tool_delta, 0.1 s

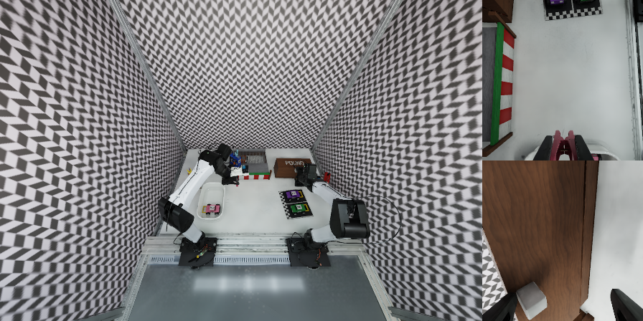R 379 789 511, 3 71 70, -4 70 -71, 80. L -28 639 375, 53 85 0, -1 0 -100, 18. Camera 896, -1 77 63, 100 1 0

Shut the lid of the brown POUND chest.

R497511502501500499499 L500500500500500500494
